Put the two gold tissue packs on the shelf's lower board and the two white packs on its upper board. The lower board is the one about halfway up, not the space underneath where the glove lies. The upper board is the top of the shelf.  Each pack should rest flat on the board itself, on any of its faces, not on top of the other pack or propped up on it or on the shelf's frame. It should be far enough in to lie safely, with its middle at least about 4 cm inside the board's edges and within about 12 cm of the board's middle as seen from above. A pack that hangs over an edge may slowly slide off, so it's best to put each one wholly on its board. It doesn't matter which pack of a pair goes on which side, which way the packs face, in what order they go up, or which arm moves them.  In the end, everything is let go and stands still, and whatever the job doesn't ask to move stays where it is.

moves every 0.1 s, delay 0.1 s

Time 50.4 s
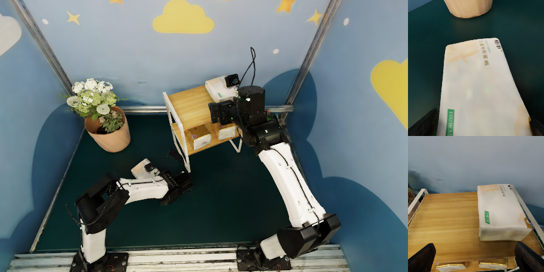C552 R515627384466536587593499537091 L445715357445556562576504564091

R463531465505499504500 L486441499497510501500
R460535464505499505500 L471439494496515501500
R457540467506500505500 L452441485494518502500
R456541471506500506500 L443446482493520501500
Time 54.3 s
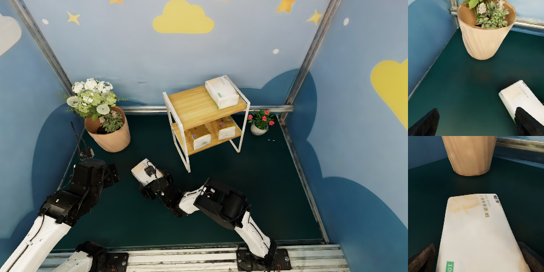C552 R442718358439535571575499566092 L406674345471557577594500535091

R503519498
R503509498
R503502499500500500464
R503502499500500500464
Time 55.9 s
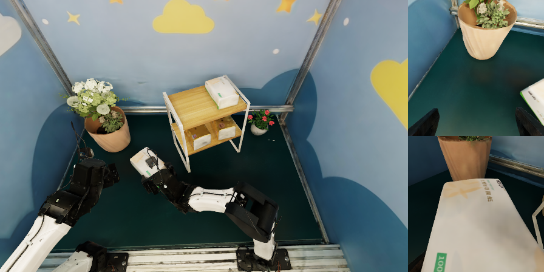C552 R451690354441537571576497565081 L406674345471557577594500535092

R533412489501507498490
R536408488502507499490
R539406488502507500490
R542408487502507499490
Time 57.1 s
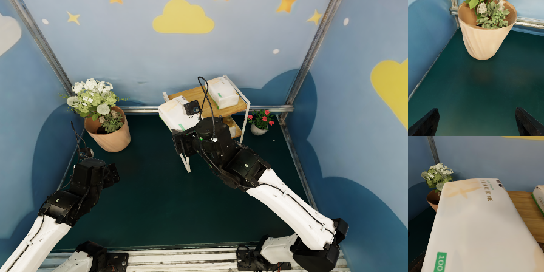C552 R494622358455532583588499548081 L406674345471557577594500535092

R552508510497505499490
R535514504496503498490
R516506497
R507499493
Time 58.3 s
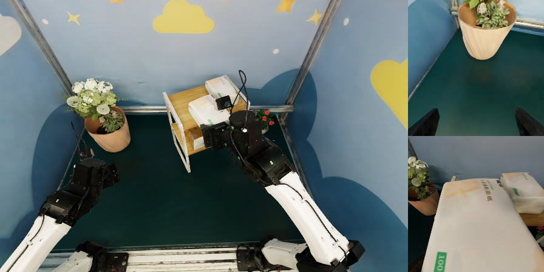C552 R509625361460535585590500543081 L406674345471557577594500535092

hold
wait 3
R495498508502499501490
R490496516503499502490
R483500533503499502490
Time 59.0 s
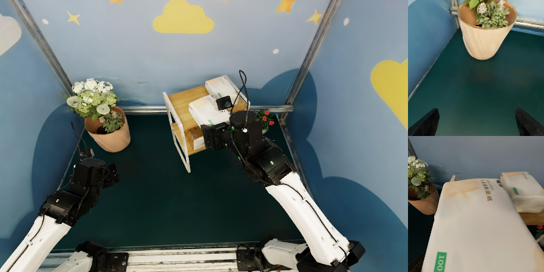C552 R509625362460536585590499543081 L406674345471557577594500535092

R476504548
R474505557503500502490
R473502557504500502490
R477499548505500503490
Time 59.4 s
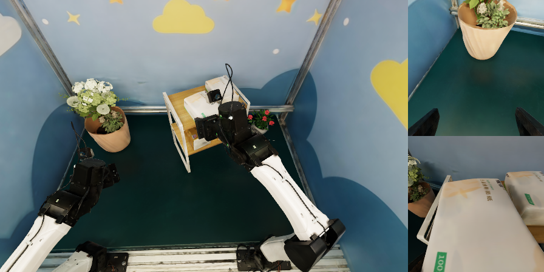C552 R503631375462539584591499542081 L406674345471557577594500535092

R481497540506499503490
R486499530506499503490
R487501525505499503490
R489502518505500503490
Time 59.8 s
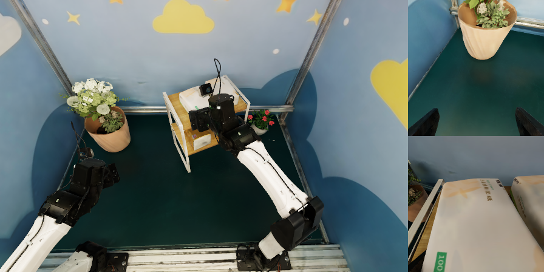C552 R498636388462539584591499542081 L406674345471557577594500535092

R492503514504500503490
R494506509503500502490
R496513506
R496513506500500501514
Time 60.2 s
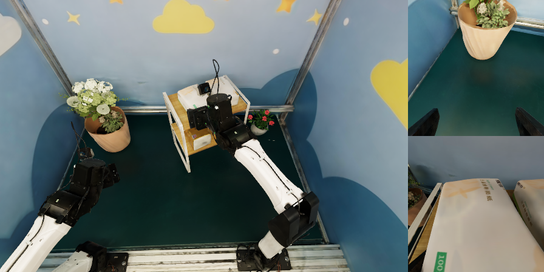C552 R497637390461536585591499542081 L406674345471557577594500535092

R496508506
R497502504501500501510
R498505502
R498506502
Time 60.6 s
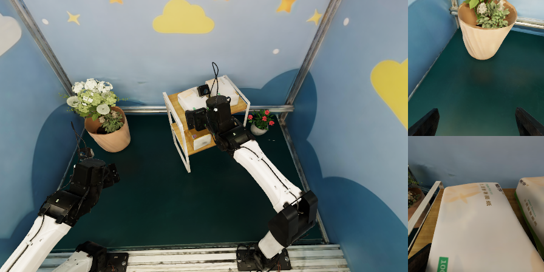C552 R496638390461535585591499542091 L406674345471557577594500535092

R498507501
R500507498
R501506495496500499500
R503500491496500499500
R505493487496500498500
R508483481497500499500
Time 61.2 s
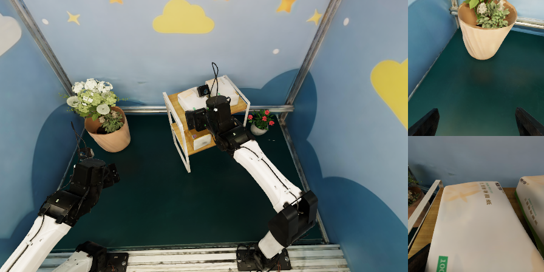C552 R497639390461537584591499542091 L406674345471557577594500535092

R510474475
R507470467498494500500
R502469463498489500500
R501473469499488500500
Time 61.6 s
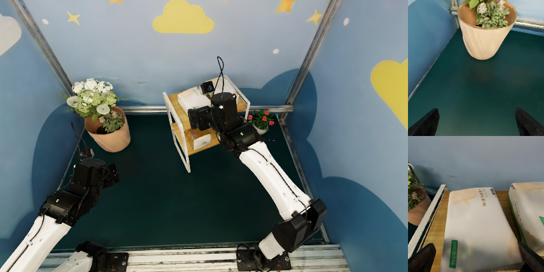C552 R499630384460536584590499543091 L406674345471557577594500535092

R503479476499490500500
R503493486498494499500
R501502491497497499500
R499507494497498498500
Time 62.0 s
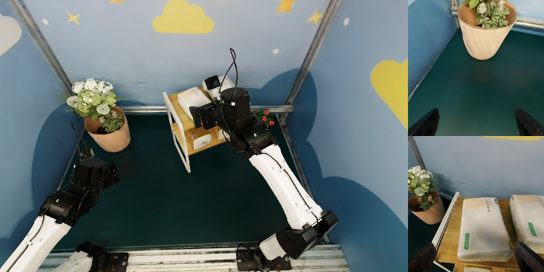C552 R500621378452533582586500551091 L406674345471557577594500535092

R499507495497498498500
R499506496497499499500
R500506496497499499500
R500504497
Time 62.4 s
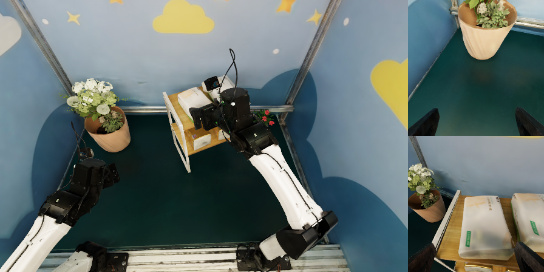C552 R500622377452534581586499551091 L406674345471557577594500535092

R500502497
R500501498
hold
hold
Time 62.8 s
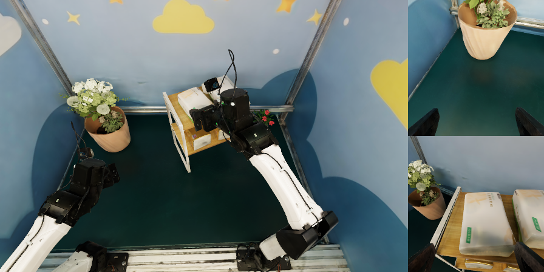C552 R500623377452536580586500552091 L406674345471557577594500535092

hold
hold
hold
hold
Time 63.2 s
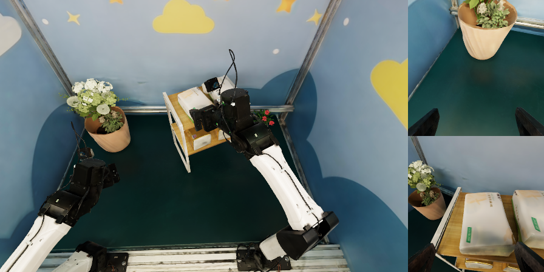C552 R501623377452536580585500552091 L406674345471557577594500535092

hold
hold
hold
hold
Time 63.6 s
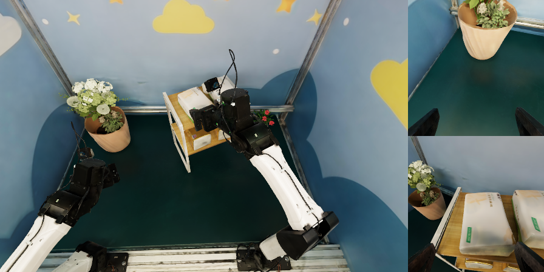C552 R501623377452536580585500552091 L406674345471557577594500535092

hold
hold
hold
hold
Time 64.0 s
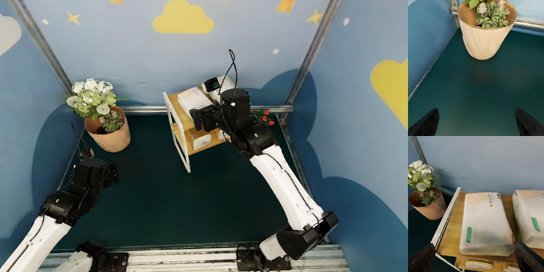C552 R501623377452536580585500552091 L406674345471557577594500535092

hold
hold
hold
hold
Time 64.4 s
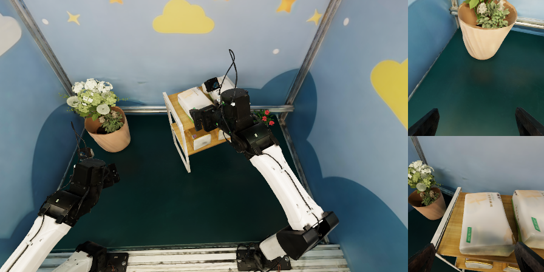C552 R501623377452536580585500552091 L406674345471557577594500535092

done
